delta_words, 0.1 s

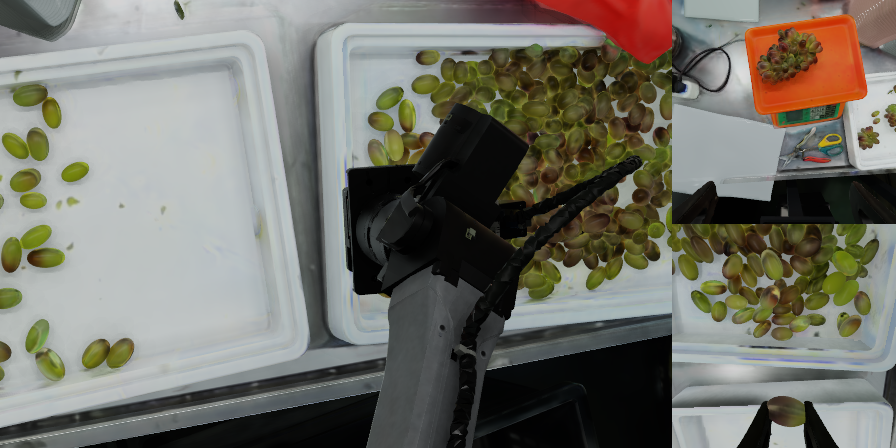R 421 933 -19, 22 97 6, 8 4 -100, 25. L -300 668 -114, -1 88 47, 100 -2 4, 93. Camera 1054, 39 92 -2, 92 -39 0

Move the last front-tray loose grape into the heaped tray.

R right 26 down 18 near 5 tipnear 3 ccw 2 tipleft 6 close 1 L right 0
